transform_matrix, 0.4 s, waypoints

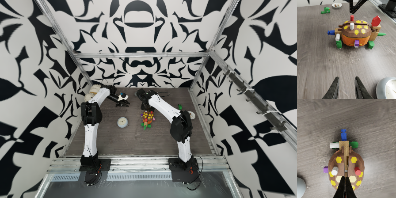R 366 -68 146, 28 -7 -96, -26 -96 -1, 0. L 428 118 122, -19 -83 -52, -97 22 1, 24. Camera -54 -57 801, 63 -1 -78, -1 -100 1
right matrix: 0.922 -0.263 0.284 0.366 -0.254 -0.965 -0.071 -0.068 0.293 -0.007 -0.956 0.146; gripper: 0.000
left matrix: -0.107 -0.975 -0.195 0.428 -0.506 0.222 -0.833 0.118 0.856 0.009 -0.517 0.122; gripper: 0.024

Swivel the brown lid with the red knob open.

right matrix: 0.938 -0.238 0.253 0.365 -0.230 -0.971 -0.062 -0.066 0.261 0.000 -0.965 0.133; gripper: 0.001
left matrix: -0.107 -0.974 -0.200 0.429 -0.506 0.227 -0.832 0.118 0.856 0.013 -0.517 0.120
